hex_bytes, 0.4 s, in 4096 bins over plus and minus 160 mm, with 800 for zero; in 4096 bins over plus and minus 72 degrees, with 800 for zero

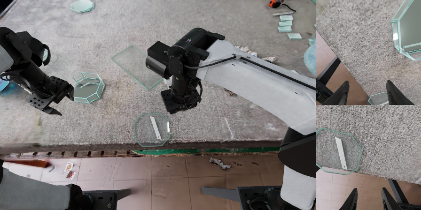R 71 430 218, 4 100 -1, 95 -3 30, 38. L -318 436 235, 0 100 -1, 40 1 92, 60. Camera 563, 1 88 48, 100 -1 0

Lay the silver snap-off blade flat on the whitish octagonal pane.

7F87FC7F58008008009918008008008008008005EF
